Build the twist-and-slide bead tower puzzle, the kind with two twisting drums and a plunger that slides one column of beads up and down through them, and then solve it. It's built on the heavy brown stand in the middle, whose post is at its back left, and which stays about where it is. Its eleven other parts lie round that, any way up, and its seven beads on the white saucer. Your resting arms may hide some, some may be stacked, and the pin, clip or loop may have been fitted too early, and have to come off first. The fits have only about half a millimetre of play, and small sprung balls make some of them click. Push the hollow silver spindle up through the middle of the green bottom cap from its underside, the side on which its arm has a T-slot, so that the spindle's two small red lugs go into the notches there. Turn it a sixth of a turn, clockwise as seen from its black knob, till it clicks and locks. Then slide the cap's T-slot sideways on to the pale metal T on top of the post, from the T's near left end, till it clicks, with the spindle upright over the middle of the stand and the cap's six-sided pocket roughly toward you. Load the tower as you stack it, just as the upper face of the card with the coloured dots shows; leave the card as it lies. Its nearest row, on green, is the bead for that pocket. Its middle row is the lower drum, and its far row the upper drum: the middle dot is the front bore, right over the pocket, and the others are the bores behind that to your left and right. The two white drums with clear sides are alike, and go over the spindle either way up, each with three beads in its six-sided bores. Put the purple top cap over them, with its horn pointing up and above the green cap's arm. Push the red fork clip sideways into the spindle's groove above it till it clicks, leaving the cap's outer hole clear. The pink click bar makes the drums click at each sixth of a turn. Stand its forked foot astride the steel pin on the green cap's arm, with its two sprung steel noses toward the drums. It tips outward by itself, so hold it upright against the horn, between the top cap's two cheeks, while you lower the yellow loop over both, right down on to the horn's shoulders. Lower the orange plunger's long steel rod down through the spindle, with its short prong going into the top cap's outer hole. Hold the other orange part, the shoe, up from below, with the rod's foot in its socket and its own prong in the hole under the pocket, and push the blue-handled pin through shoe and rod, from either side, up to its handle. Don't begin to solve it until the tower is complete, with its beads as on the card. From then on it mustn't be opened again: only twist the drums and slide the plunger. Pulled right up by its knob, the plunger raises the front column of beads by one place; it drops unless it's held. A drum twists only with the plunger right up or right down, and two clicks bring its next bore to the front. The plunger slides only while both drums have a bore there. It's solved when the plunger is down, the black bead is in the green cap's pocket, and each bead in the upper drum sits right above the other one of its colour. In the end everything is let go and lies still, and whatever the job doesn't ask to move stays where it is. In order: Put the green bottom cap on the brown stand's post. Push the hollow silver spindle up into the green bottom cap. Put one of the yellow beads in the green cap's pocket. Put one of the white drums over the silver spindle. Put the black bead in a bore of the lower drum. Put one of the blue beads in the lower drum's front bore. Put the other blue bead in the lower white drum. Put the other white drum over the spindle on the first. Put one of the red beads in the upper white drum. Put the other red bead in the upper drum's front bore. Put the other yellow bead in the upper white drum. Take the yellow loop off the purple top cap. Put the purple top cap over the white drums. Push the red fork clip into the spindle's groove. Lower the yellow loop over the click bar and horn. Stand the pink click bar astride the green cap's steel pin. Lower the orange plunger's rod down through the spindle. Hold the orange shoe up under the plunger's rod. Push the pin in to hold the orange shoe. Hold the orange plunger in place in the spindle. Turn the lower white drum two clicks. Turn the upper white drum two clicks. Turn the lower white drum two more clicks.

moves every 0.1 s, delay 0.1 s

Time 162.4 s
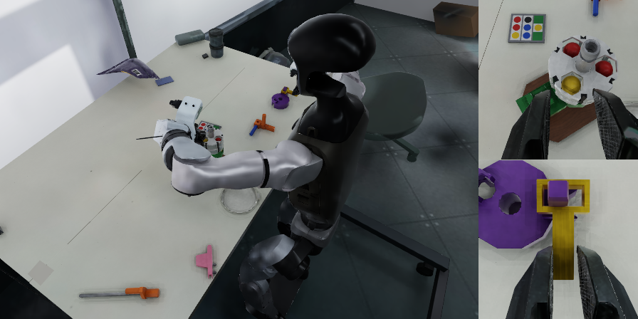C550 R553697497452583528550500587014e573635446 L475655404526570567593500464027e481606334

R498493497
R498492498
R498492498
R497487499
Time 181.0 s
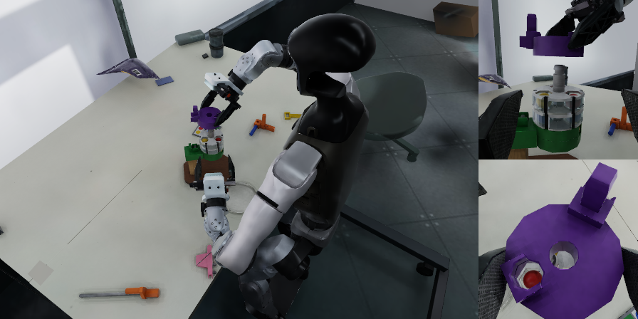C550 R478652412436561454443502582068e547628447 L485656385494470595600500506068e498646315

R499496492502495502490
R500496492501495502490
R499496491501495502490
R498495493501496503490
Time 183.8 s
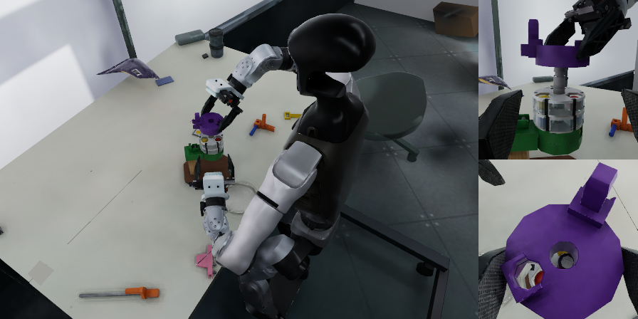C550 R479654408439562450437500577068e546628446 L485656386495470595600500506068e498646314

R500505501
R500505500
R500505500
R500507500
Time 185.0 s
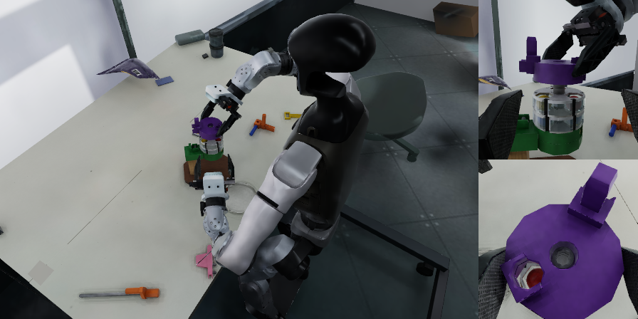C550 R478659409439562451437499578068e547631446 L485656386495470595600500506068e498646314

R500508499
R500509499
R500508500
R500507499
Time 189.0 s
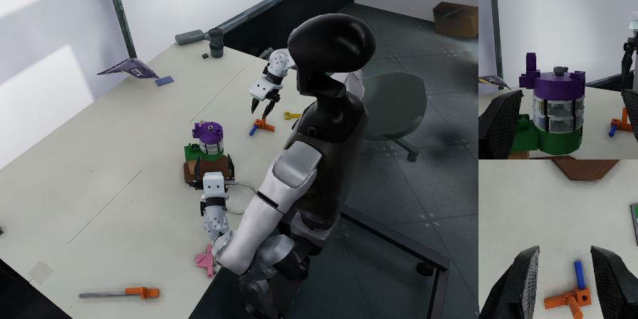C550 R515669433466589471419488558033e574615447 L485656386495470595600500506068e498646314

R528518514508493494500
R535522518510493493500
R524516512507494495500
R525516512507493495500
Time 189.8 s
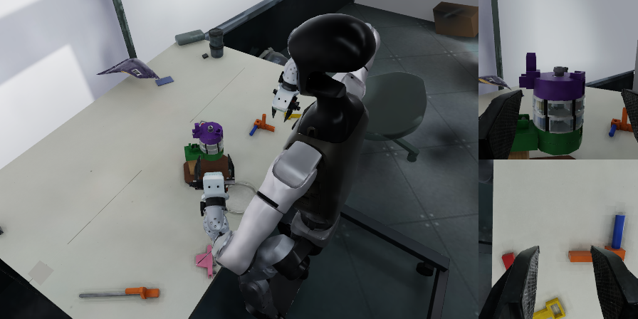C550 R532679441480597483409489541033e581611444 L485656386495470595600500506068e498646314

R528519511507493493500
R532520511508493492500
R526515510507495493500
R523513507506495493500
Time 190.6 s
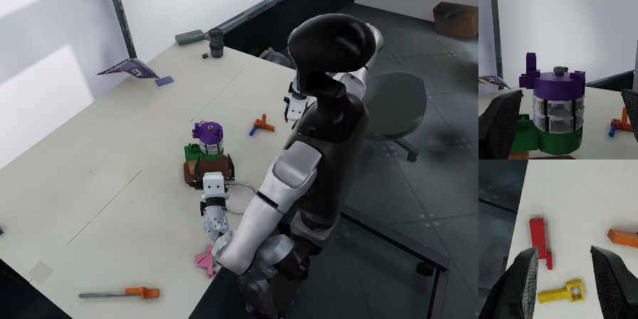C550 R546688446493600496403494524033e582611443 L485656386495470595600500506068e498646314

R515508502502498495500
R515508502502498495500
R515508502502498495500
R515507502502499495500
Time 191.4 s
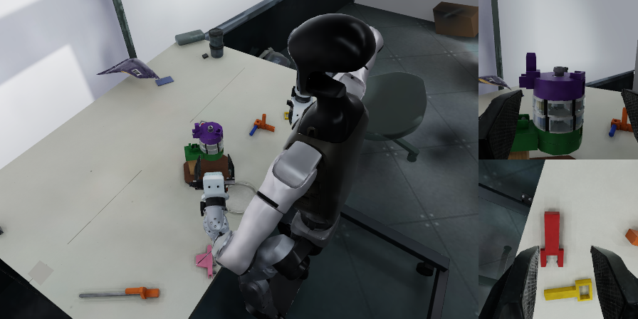C550 R549691446497600500402497519033e582611443 L485656386495470595600500506068e498646314

R509503499500501497500
R509503499500501497500
R507502500
R504501501
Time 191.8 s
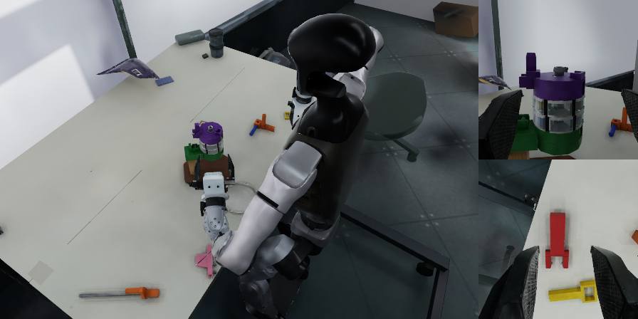C550 R551692446499600500402499519033e582611443 L485656386495470595600500506068e498646314

R503500501
R502500501
hold
hold
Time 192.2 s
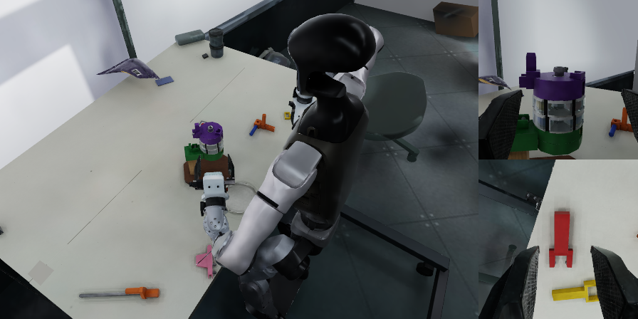C550 R551692446500600500402500520033e582612443 L485656386495470595600500506068e498646314

hold
R500511500
R500520500
R499520502
R500516504
R500515502
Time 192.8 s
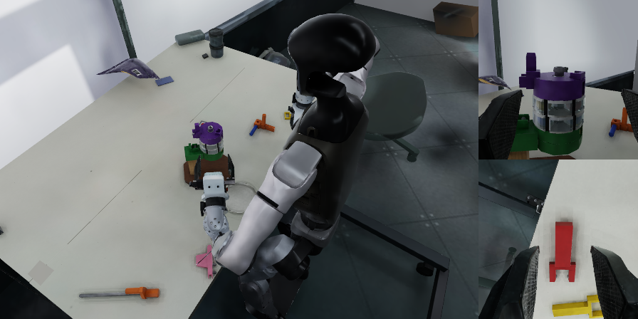C550 R552697446500600499402500519033e581616444 L485656386495470595600500506068e498646314

R500514501
R499511501
R499508501
R499507501
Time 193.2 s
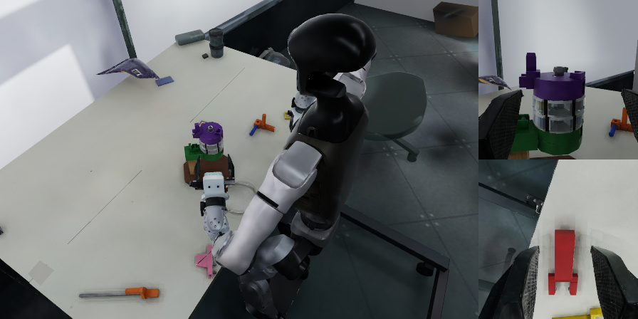C550 R552702446500600500402500520033e581620445 L485656386495470595600500506068e498646314

R499508500
R500509500
R500508500
R500505500
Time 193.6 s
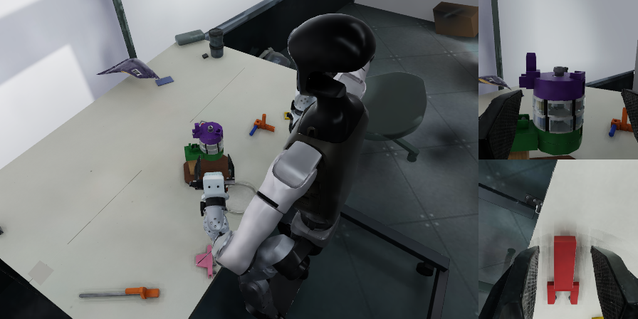C550 R552705446500600500402500520033e580622445 L485656386495470595600500506069e498646314

R499502500
hold
hold
R498500499499500500473
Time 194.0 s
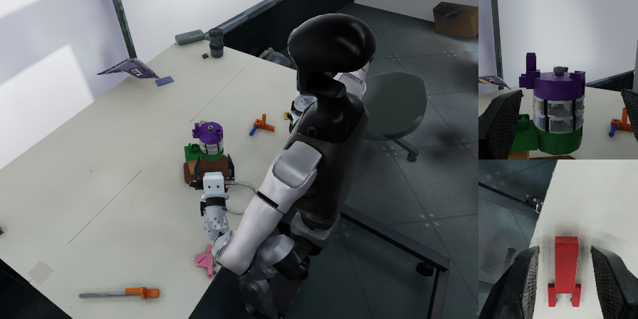C550 R552705447500600500402500520033e580623445 L485656386495470595600500506069e498646314

R498500498499500500474
R498500499499500501487
R498500499499500501492
R499500499499499500492
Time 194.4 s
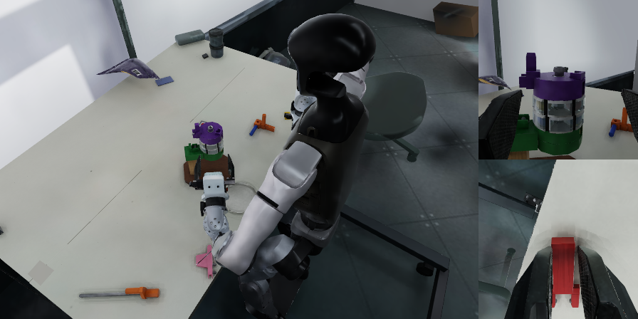C550 R552705447500600500402500520014e580623445 L485656386495470595600500506069e498646314

R499500499500500500492
hold
hold
hold
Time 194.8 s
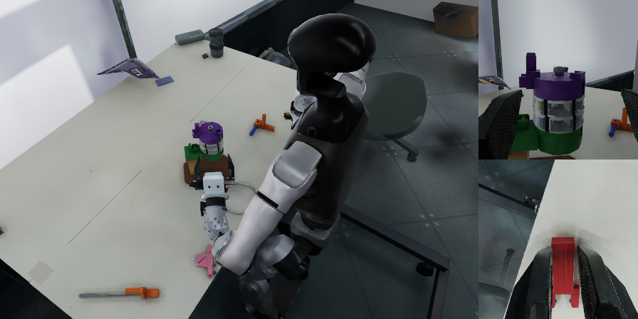C550 R551705447500600500402500520014e580623445 L485656386495470595600500506069e498646314

hold
R500485500 L509499497501493500500
R499470499500499499490 L519499493501485500500
R498473499 L520496495501488501500
R487478491500495495490 L518494497501489503500
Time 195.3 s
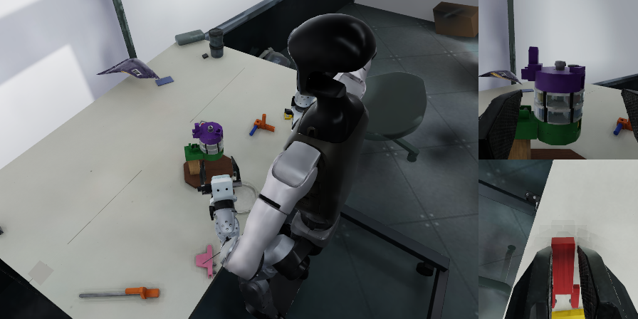C550 R551700447500600501402500519014e580619445 L488657384484471594599498517069e502647312

R479478486502491490490 L515495497501486502500
R479479489504492490490 L516497497501488502500
R482478489505493490490 L516495498501488503500
R481477487505494490490 L517496496500488502500
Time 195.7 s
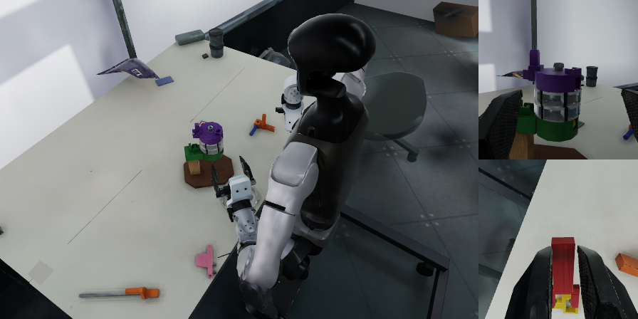C550 R545692442510599502401510511014e576620447 L493656382469470590594499533069e511648308

R476473483504493491490 L521497494500486501500
R486482491503496494490 L514497497500492501500
R487482490503497495490 L508497500501497502500
R483479485503497495490 L503498501
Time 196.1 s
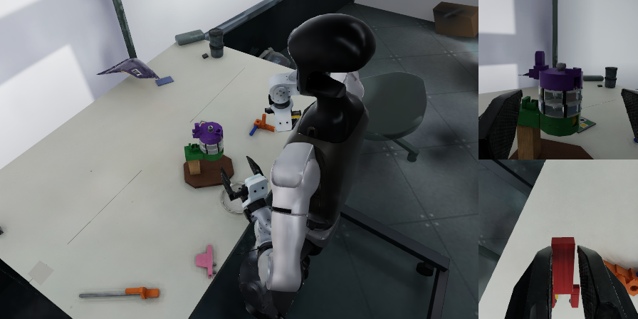C550 R538685436520598505402520503014e567625449 L498656381457470585589500546069e520650306

R478477481503496496490 L503499501
R482478481503498495490 L503500501
R486480478502499494490 L503500501
R485479476501499493490 L503500500
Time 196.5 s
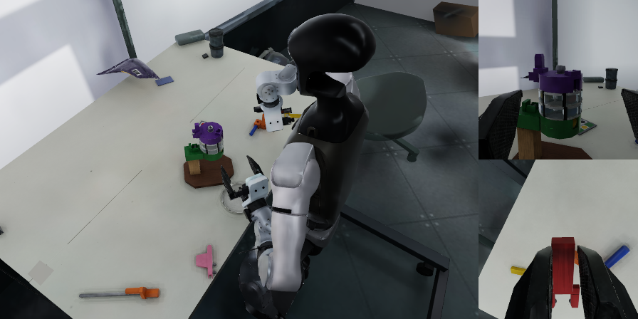C550 R529678431521597510402521498014e556623449 L498656381457469585589501546069e520650306

R493487485501500494490
R490487485500501496490
R484484481500501498490
R476478476501500499490
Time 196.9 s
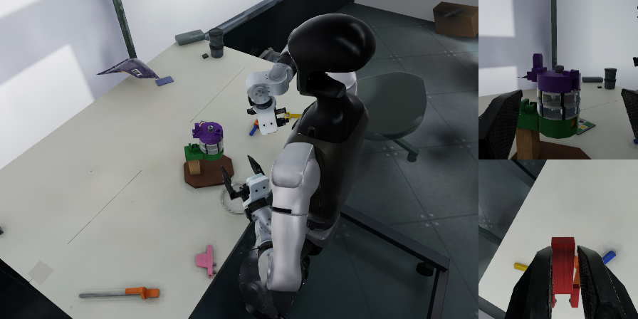C550 R524671423527596511404527495014e542616446 L499656381457469585589501545069e520650306

R485485485
R484485484
R480483480e480482480
R473478474500500501490
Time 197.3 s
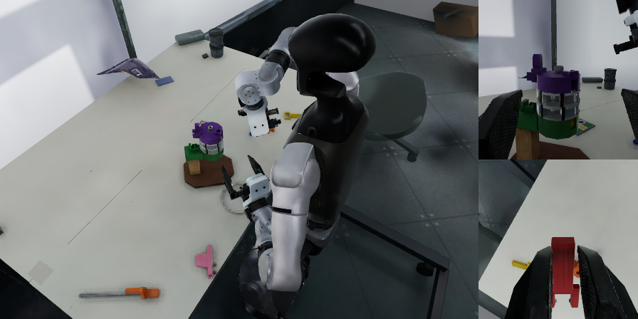C550 R519666417528595512404529496014e534612441 L499656381457469585589501545069e520650306

R482485484
R481486483499502502490
R476483478499501503490
R470479472499501504490
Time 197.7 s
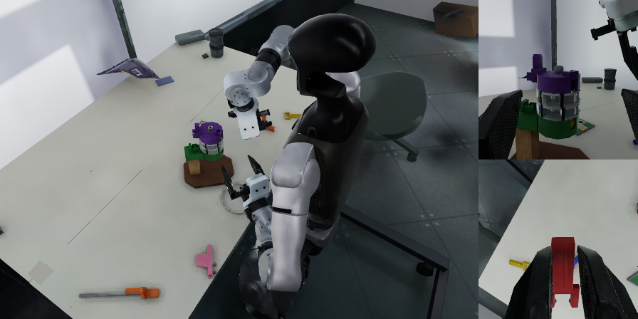C550 R513661410529595512405530495014e527607434 L499656381457469585589501545069e520650306

R479485482499502503490
R479487483498503504490
R475487479498503506490e493487476
R468484473498503507490e491485468
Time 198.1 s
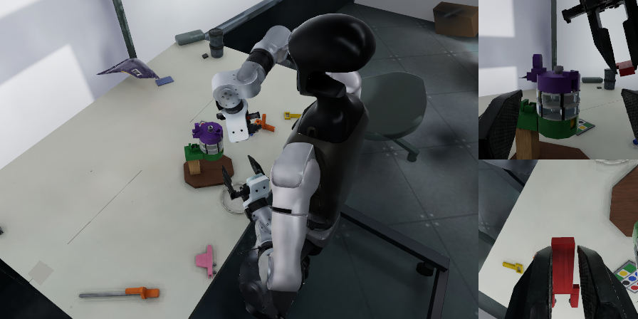C550 R504656401526596511404526495014e522603424 L499656381457469585589501545069e520650306

R477488482499503505490
R475492484497505507490
R469493481497506510490
R462492476496506512490
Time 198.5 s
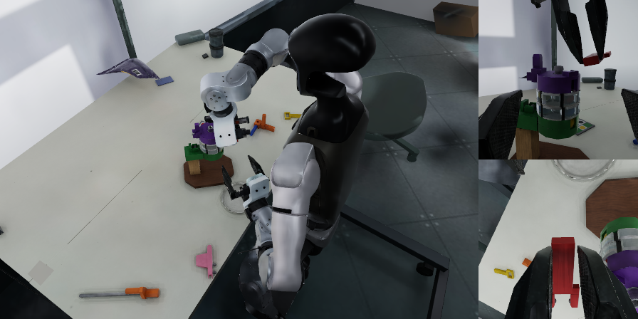C550 R496654394521597509402521498014e519600416 L499656381457469585589501545069e520650306

R460496480496508514490e495499475
R462500487496508515490e497500481
R469503491496508513490
R477502494497506510490
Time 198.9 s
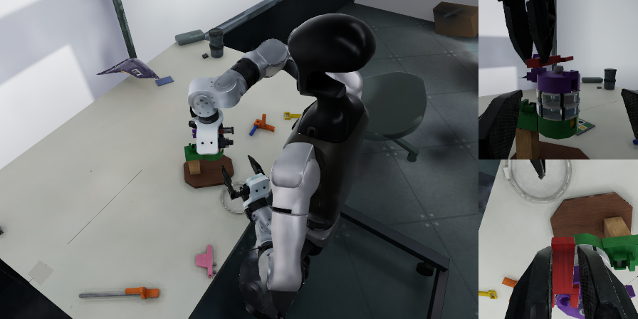C550 R486654387510599504401510503014e517601408 L499656381457469585589501545069e520650306

R482504500498505509490
R486504504498504508490
R489503505498504506490
R493500506499502504490
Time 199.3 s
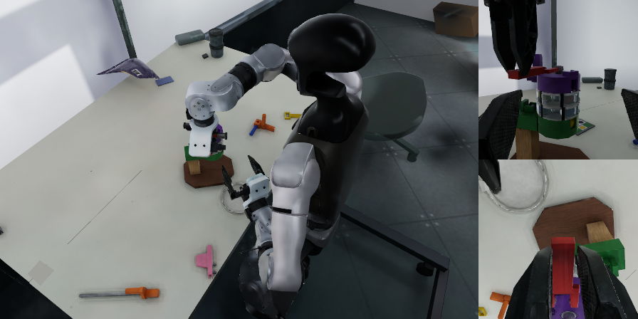C550 R480657386501600500400501509014e516604408 L499656381457469585589501545069e520650306

R495499507500501503490
R496498506
R497498506
R497498507
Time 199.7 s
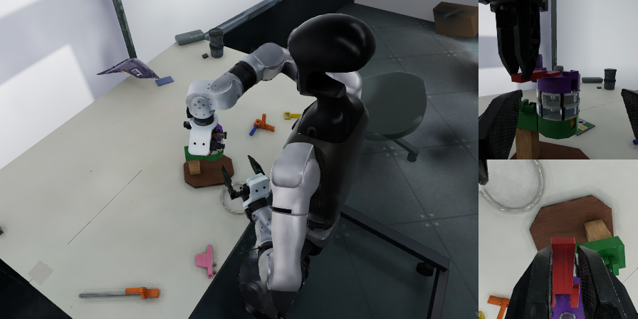C550 R480658388500600499400500510014e516604410 L499656381457469585589501545069e520650306

R497499508e502494502
R496499508e502494501
R497497505
R497497503
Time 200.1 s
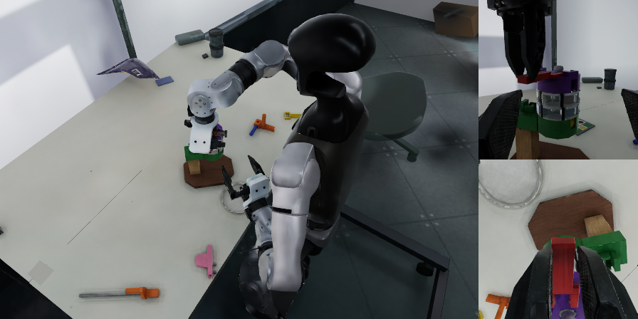C550 R480659390499600499400499510014e517603411 L499656381457469585589501545069e520650306

R497497502
R496497502
R496497502
R496496502
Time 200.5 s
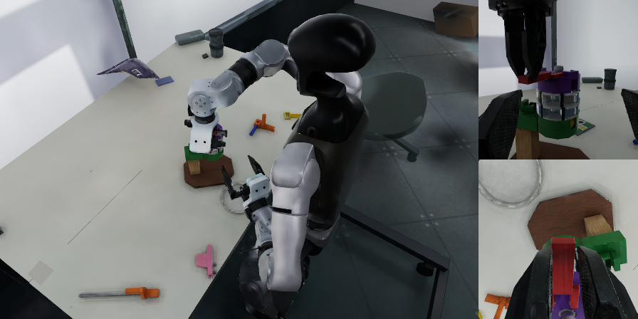C550 R480659391499600499400499510014e517603411 L499656381457469585589501545069e520650306

R497497501
R498497500
R498498500
R499498500
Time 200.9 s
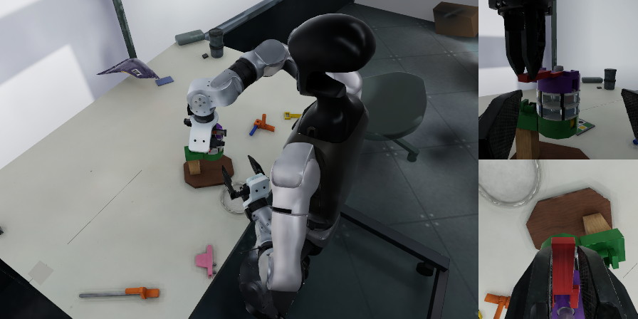C550 R479659391498600499401498510014e517603411 L499656381457469585589501545069e520650306

hold
hold
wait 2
R500501500499498500490
R501502501498497500490
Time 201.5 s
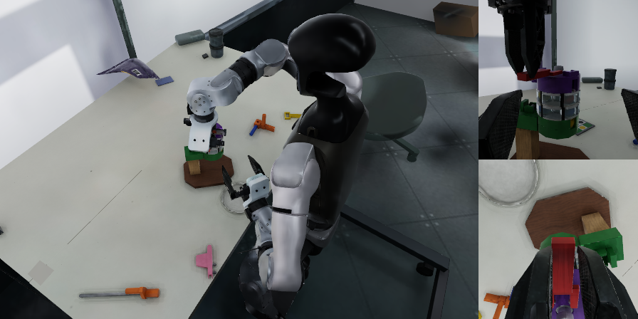C550 R479659391498600500401498510014e517603411 L499656381457469585589501545069e520650306

R501503501498496500490
R501503501498496500490
R500503500
hold
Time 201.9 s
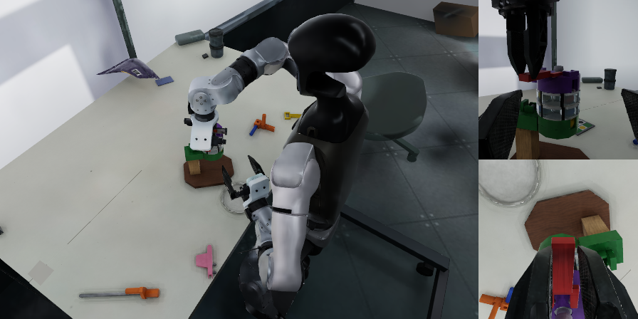C550 R479659391498600497400498507014e517603413 L499656381457469585589501545069e520650306

hold
R500501500
R500501502
R500501503
R500501504
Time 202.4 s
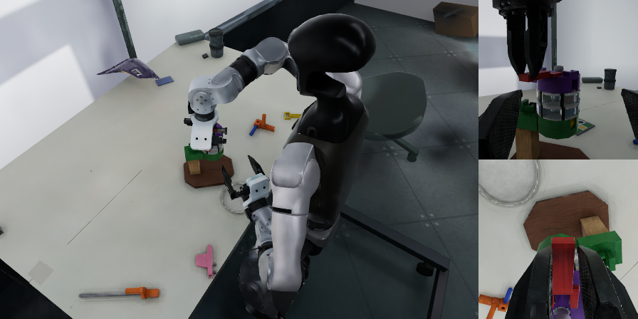C550 R479659391498600497400498506014e517603413 L499656381457469585589501545069e520650306

R501501504
R501502505
R501502505
R501502505
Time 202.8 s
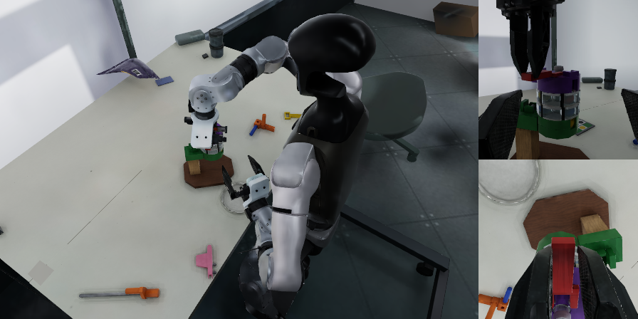C550 R479659393497600496400498506014e518603414 L499656381457469585589501545069e520650306

R501502505
R501502506
R501502506
R501501507
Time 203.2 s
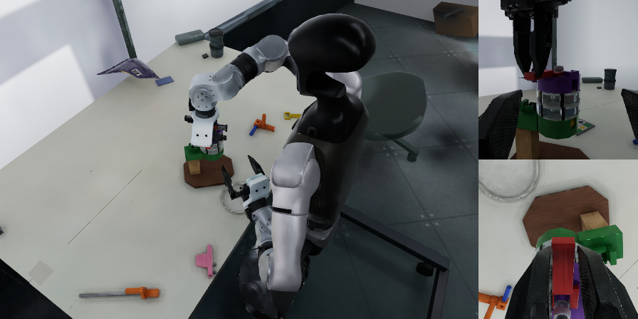C550 R479659394497600496400497506014e518603416 L499656381457469585589501545069e520650306

R501501507
R501501505
R501502503
R500502503
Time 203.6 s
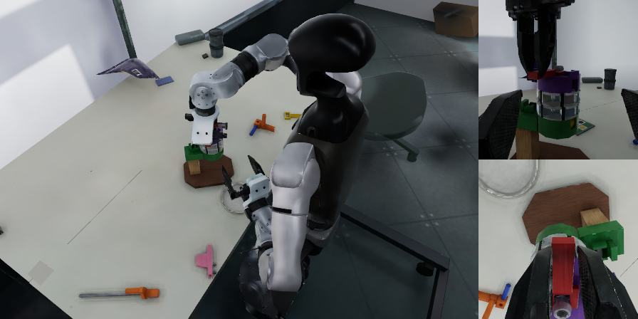C550 R479659395497600496400497505014e518603417 L499656381457469585589501545069e520650306

R500501503
R500501503
R500501503
R500501502
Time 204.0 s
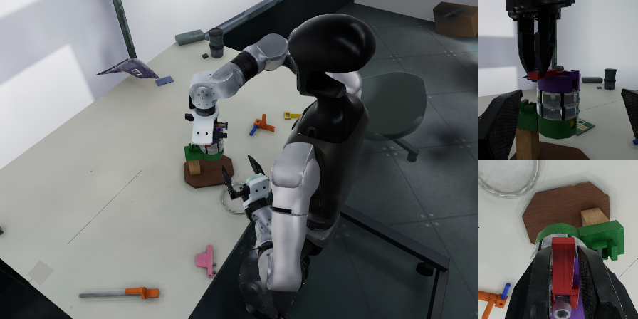C550 R479659396497600496400498505014e518603417 L499656381457469585589501545069e520650306

hold
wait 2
R500501502
R500500504
R500500505499501500490
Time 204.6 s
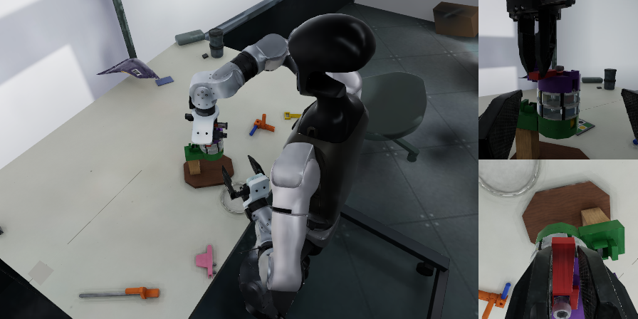C550 R479659396498600497400498505014e519603417 L499656381457469585589501545069e520650306

R501499504
R501499502
R501499502
hold
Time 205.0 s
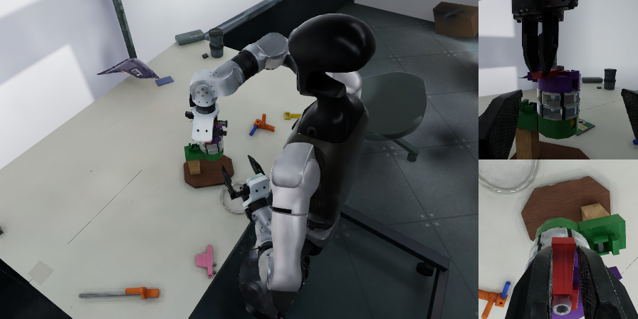C550 R479659398497600496400498506014e519603418 L499656381457469585589501545069e520650306

hold
hold
hold
R500499499500500500514 L493498498493504503481
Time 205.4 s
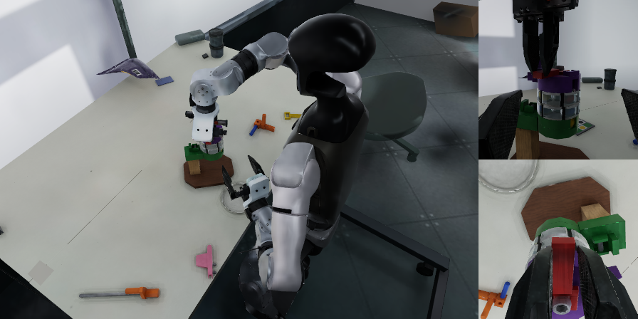C550 R479659398497600495400498505014e519603419 L499656381457469585589501545069e519649306

R501499496500500500512 L486496496487508506481
R501499496499499500508 L481495494484510509490
R501499494 L481493493485510509500
R501493493 L482494491485510509500
